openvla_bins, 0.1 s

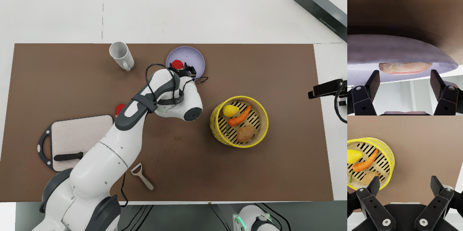R 449 -60 450, 0 13 99, 100 -2 0, 88. L 21 -254 753, -14 -73 66, -99 8 -12, 72. Camera 746, 0 -12 -99

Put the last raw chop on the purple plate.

128 128 128 128 128 128 255 121 133 119 128 129 128 210
